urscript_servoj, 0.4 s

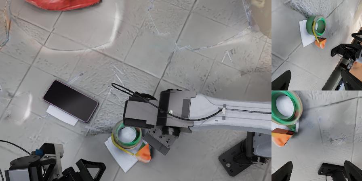R joints 50 91 74 -77 4 29, 176 -121 137, 1 -10 -99, 36 -93 10, 92. L joints -25 66 50 -53 38 -35, 175 114 169, 0 -68 -73, 3 -73 68, 92. Camera 114 24 950, 23 -14 -96, -53 -85 0
servoj([0.8661, 1.5863, 1.2937, -1.3511, 0.0669, 0.4976]) # right
rq_move(2) # right
servoj([-0.4394, 1.1544, 0.8810, -0.9174, 0.6600, -0.6069]) # left
rq_move(2) # left

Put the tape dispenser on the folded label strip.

servoj([0.8721, 1.5620, 1.2856, -1.3507, 0.0747, 0.4972]) # right
rq_move(0) # right
servoj([-0.4394, 1.1608, 0.8810, -0.9156, 0.6610, -0.6080]) # left
rq_move(0) # left
